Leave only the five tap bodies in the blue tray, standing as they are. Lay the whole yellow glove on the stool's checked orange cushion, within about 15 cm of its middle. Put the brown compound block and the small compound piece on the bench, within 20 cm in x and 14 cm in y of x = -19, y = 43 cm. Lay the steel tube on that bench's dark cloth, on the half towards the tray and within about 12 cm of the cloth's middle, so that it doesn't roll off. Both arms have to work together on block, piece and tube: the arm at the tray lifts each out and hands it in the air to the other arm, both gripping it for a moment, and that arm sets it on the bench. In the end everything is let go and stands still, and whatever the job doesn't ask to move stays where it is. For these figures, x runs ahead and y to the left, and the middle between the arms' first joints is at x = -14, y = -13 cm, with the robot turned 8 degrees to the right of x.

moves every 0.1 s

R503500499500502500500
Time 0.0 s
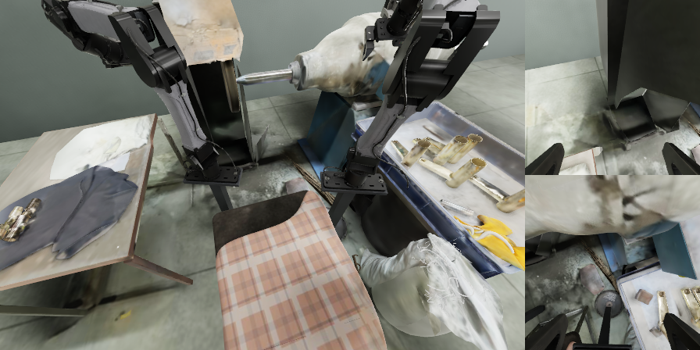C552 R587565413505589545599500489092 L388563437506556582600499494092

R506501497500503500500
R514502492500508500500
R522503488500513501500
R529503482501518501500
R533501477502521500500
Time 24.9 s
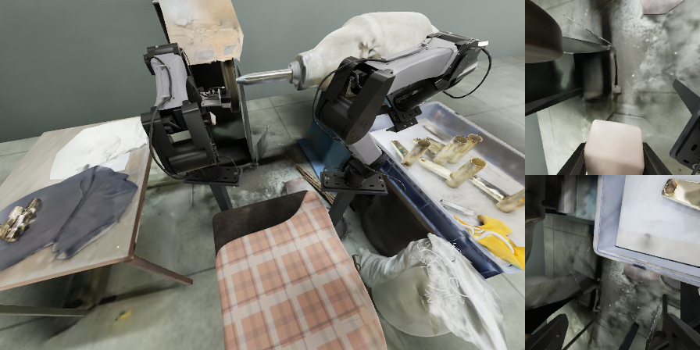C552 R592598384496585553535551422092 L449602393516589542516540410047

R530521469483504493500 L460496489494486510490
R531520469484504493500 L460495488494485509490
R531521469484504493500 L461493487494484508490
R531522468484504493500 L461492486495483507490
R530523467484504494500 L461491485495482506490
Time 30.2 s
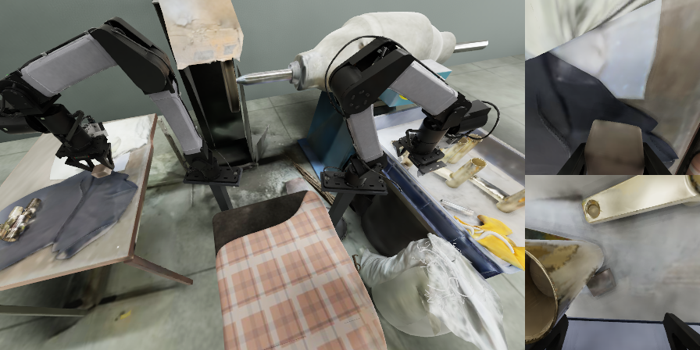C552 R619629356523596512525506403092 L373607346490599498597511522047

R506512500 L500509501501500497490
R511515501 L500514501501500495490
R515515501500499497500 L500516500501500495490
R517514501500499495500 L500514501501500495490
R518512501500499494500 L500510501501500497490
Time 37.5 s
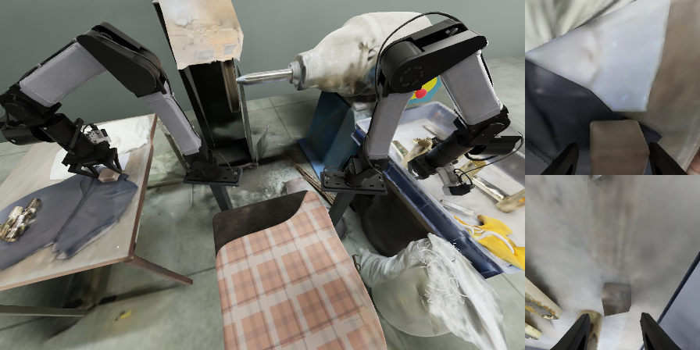C552 R626635350506598521406513468049 L373613346497600499597503522066

R499513501500495507500
R499511501500495505500
R497509501500496504500
R499508501500496503500
R499509501500496504500
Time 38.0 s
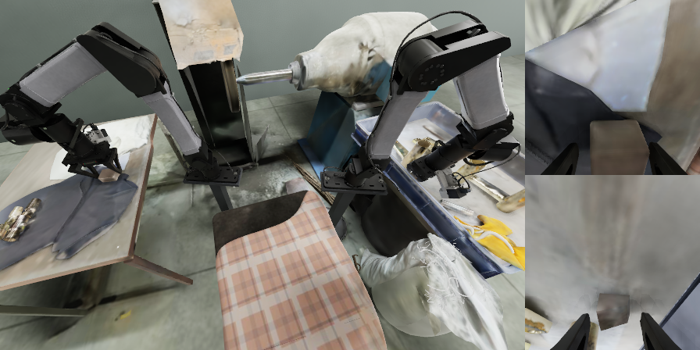C552 R626639350497597522406505466049 L373613346497600499597503522066

R499509501500496504500
R499508500500497504500
R499508500500497503500
R499506500500497502500
R498504500500497501500
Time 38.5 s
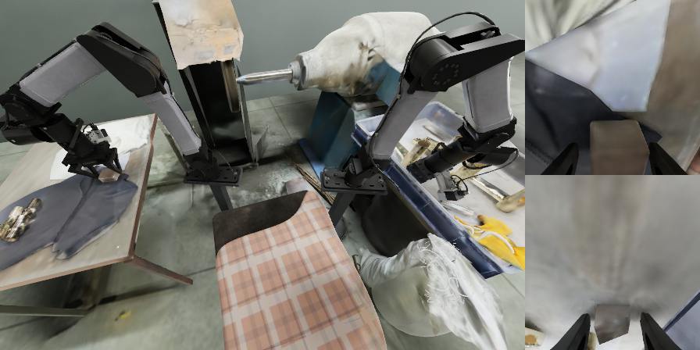C552 R625642351492597523406500465049 L373613346497600499597503522066

R499502500500497500460
R499502500500497500460
R499502500500497500472
R499502500500497500475
R499503500500497500475
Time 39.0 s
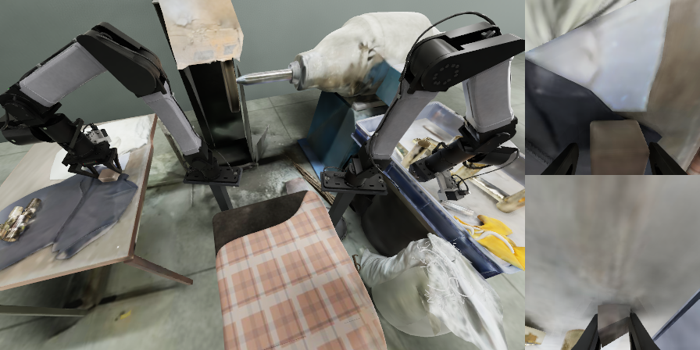C552 R625641351492597523407501464026 L373613346497600499597503522066

R499503500500498500475
R499503500
R499503500
R499503500
R499504500
R499504500
R499504499
R499504499
R499504500
R499501499499499498490 L500497500500500501500
R500497499499499496490 L500494500500500503500
R501489498499500491490 L499484500499500506500
R502480497498500486490 L499475501498501510500
R501470496497501480490 L502464509498505515490
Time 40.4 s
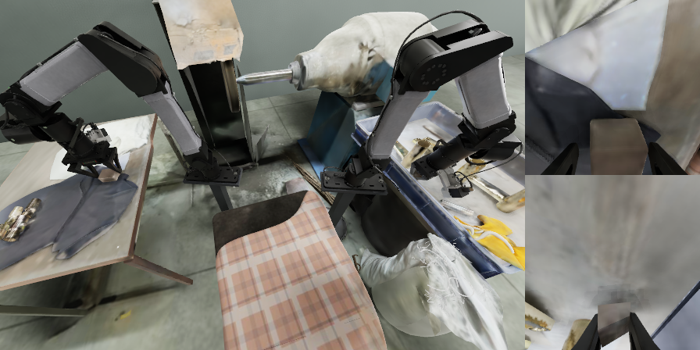C552 R627637350501598522407509463026 L374611346495600499597505522064

R500466496497501477490 L505455516498509518490
R498466496497501476490 L510457526498515518494
R497467496497501476490 L513464532499520516500
R492467497498496480490 L519474536500523513500
R487466499499491483490 L521479537501525512500
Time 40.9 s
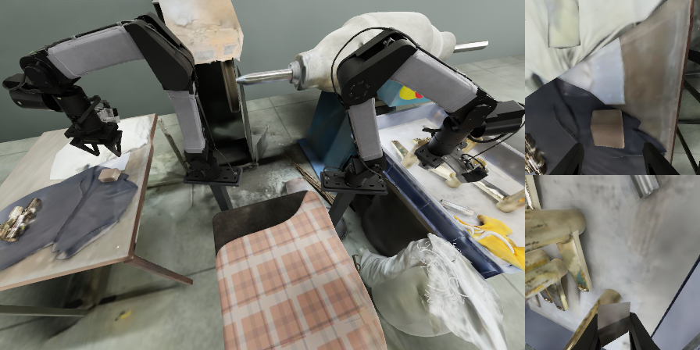C552 R628620349533592518416538462026 L379600355477597499597523503056

R480467503501485489490 L523482539502526511500
R475466507502480492490 L524484540503526510500
R474463511503476493490 L525486540504526509500
R474461513503474492490 L527489539504526508500
R472465521504473492490 L531491538505526507500
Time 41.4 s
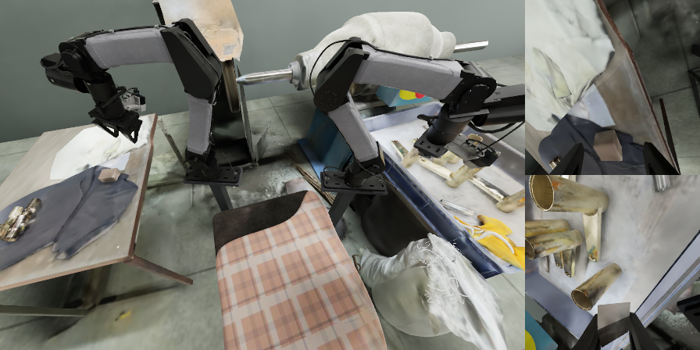C552 R620607351538588528430547446026 L389597368469595507591532473056

R472469528506472492490 L534492537505527506500
R473474536508471493490 L536493535506526505500
R475477540509471493490 L538494533506526503500
R476479542510471494490 L541496531506526502500
R476480543511472493490 L543497530506526501500
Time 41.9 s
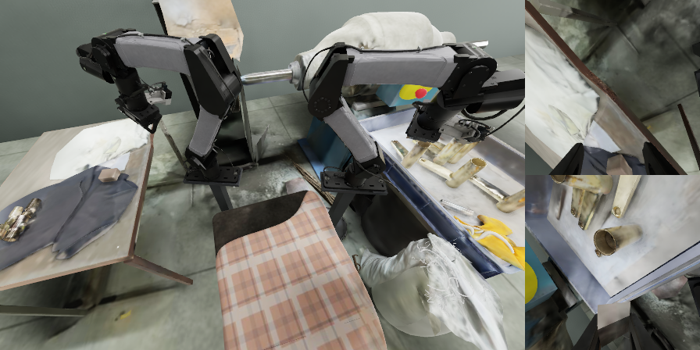C552 R611598364530583547455555430026 L402596380469593521576537447056

R475480542511474494490 L545499527507526500500
R474481541512474494490 L546499525507525499500
R473481539512475495490 L548500522507525497500
R473482537512476495490 L549500520507525497500
R471482536513476496490 L550501516507525495500
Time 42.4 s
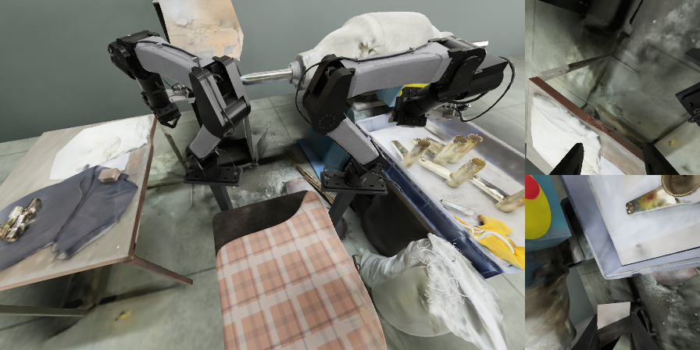C552 R599593379512576563484564425026 L418597388479592534556540427056

R470482534513477497490 L551501514507524494500
R469483531513478499490 L552501511507524493500
R468483530514478500490 L553501509507524492500
R468483528514478501490 L554501505506523490500
R467482527514478501490 L554500502506521488500
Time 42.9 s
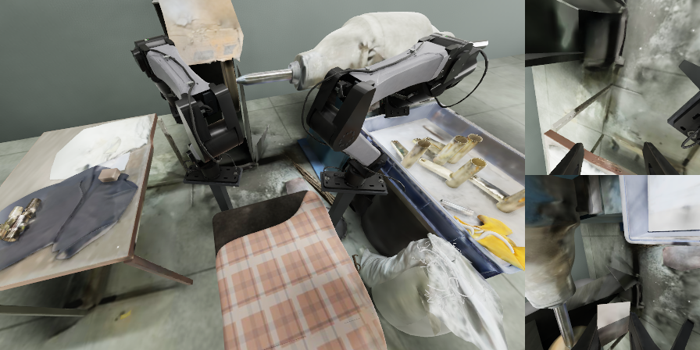C552 R586590389489570571506571430026 L434598391494591542533541415056

R466483525514479501490 L554500498505520486500
R465483524514479502490 L554499496504518485500
R465484521514479503490 L554498493503518483500
R463484519513479504490 L554497491502517481500
R462485516513479505490 L553495488500515479500
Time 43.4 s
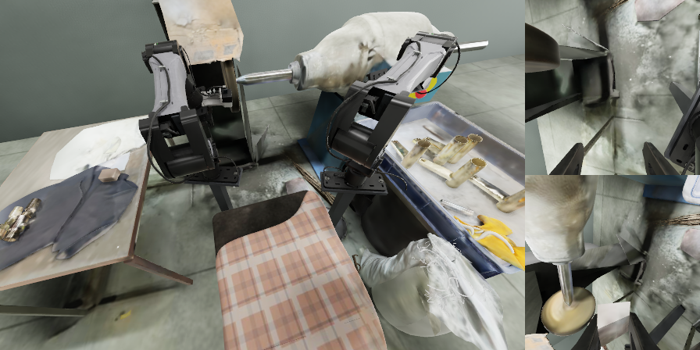C552 R568585396461561569527579445026 L454600390522589540511539408056

R460486514512478506490 L554494487500515478500
R460486511512478507490 L554491487498513476500
R459486509511478508490 L553489487497511475500
R460486506511478508490 L552485491496508473500
R459486504511478509490 L553482495496507472500
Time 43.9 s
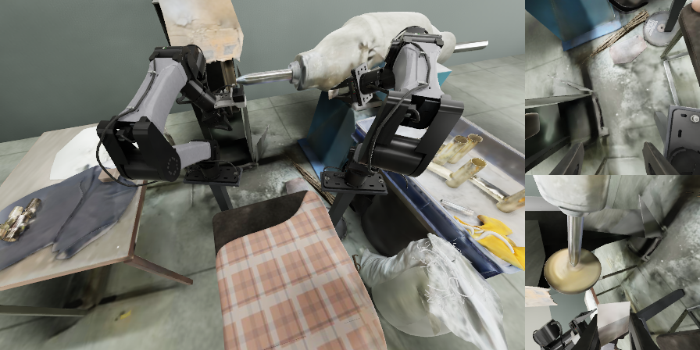C552 R550581397436552557537586464026 L472599383549584525500529404056

R459485501511478509490 L553477500497504470500
R459484499511477509490 L554473503496504469500
R459482497511477509490 L553469507496502467524
R460482495511477509490 L553466509496502466524
R461480492512477509490 L552462510495502466513
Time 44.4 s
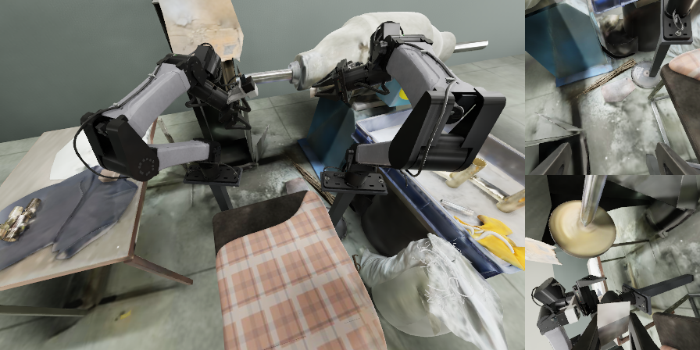C552 R534576394417542537539591484026 L488594382572567515503519402079

R462479490513477510490 L551458511495503465500
R463477489514477510490 L548453512497504464500
R463475487514477511490 L544450511498505464500
R466474486515478511490 L538445509501507464500
R468472486516478512490 L534441507503509463500
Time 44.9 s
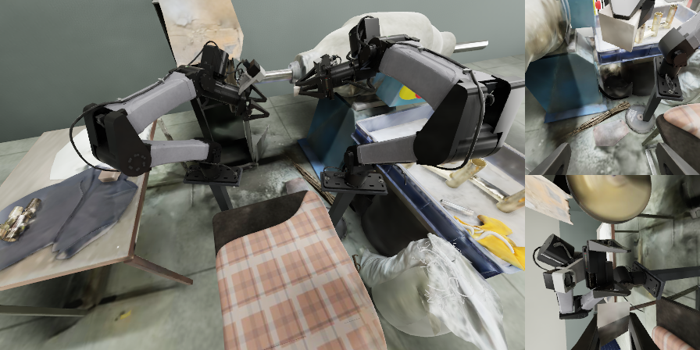C552 R519570387406532514533594505026 L503585387591540510508508401080

R473472487516481512490 L526440503506511464500
R476472488515483511490 L519439499508512466500
R481474491514486510490 L510440493512513468500
R485475492513488510490 L503442489516513471500
R490476495512491509490 L495449484519513474500
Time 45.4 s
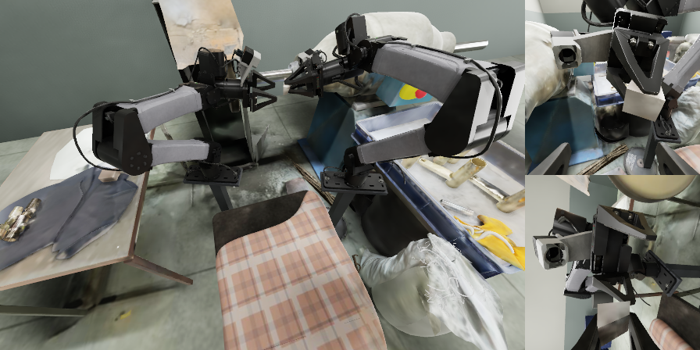C552 R511566383403525498524595519026 L508573388600508503502507400080

R493477496512493508490 L490452480522512477500
R495480497510495507490 L491458475524511481500
R497483498509497506490 L494462472525510484500
R498484499508497505490 L502468474522508488500
R498486499507498505490 L508474478517506491500
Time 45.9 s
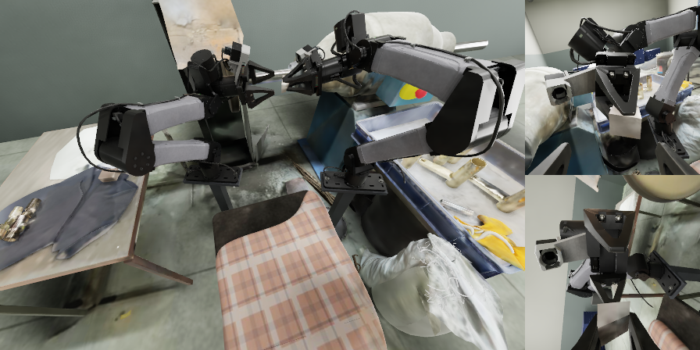C552 R510564382403522496521595523026 L507565383599491493495523403080

R498486499507498505490 L510479482513504493500
R499488499506498504490 L507481492511500493500
R500490498504499503490 L506482498511497494500
R500493498503499502490 L506483500510496495500
R500495499 L507484499509496496500
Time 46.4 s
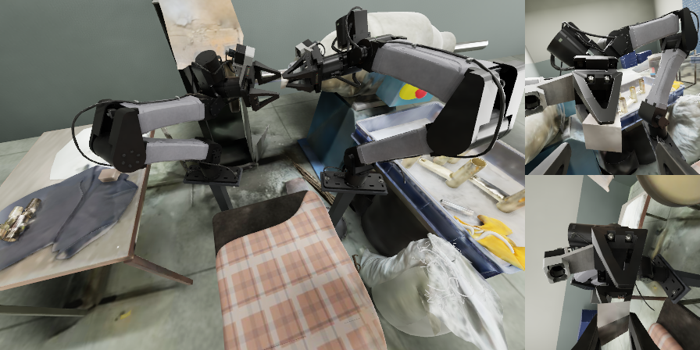C552 R510561382402519495517594529026 L510564378599490487490528404080

R500498500 L508484500508496497500
L507483501507496497500
L506481502507496496500
L504482503507496496500
L502481503506497496500
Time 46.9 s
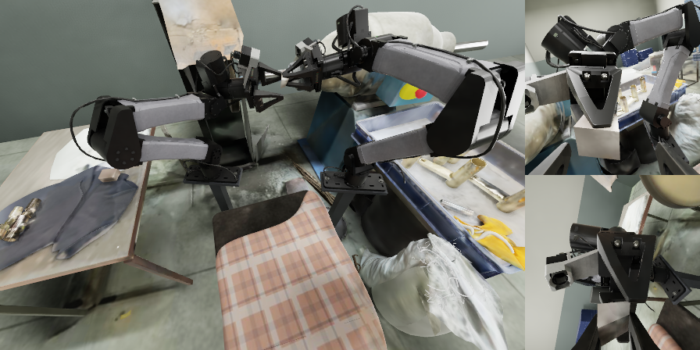C552 R510561382402518495516594530026 L513565378599491488491528404080

L500480502507497495500
L499479501507498495500
L499479501507498495500
L499479500507498495500
L499482500506499496500
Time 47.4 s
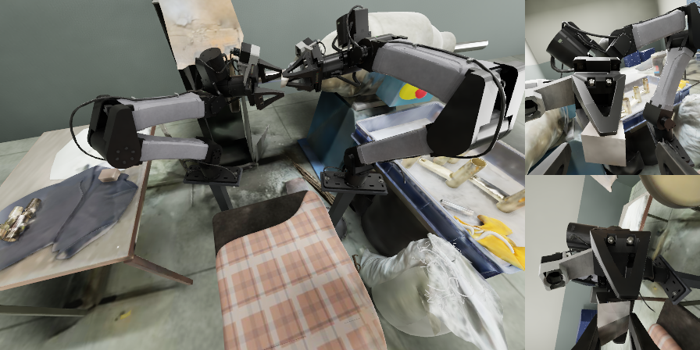C552 R510561382402518495516594530026 L513563379599490490493531405080

L499488499504499497500
L499493499503500498500
L499496499
L499497499
L499496498
L499497499
L500498499
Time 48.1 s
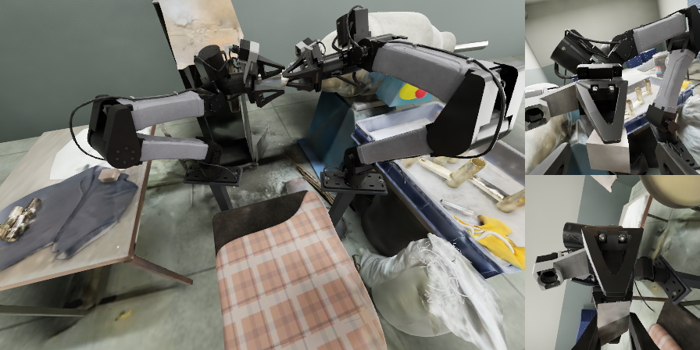C552 R510561382402518495516594530026 L513561379599489490494533406080

hold
hold
hold
hold
L500500500500500500460
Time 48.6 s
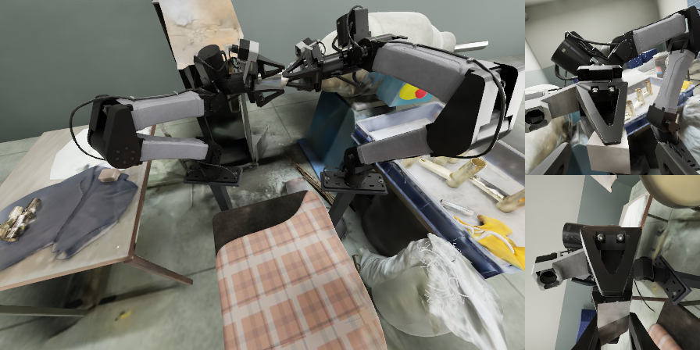C552 R510561382402518495516594530026 L513561379599488490494533406070

L500500499500500500460
L500500499500500500460
L500501499500501500460
L500501498500501500465
L500501498500501500466
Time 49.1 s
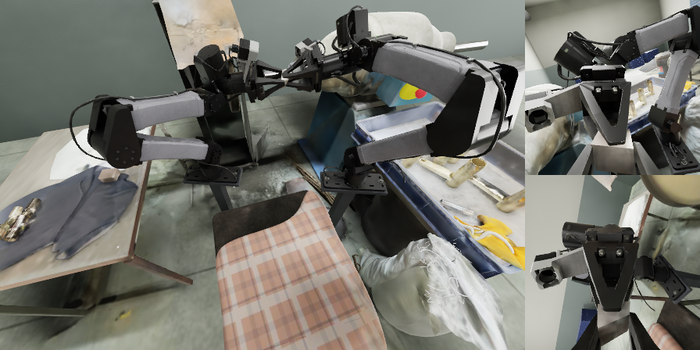C552 R510561381402518495516594529026 L513561379599488491496533406036

L500501498500501500466
L500501498
L500501498
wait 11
R500500501500500500525
R500500501500500500525
R500500500500500500522
L499501503
L499502505
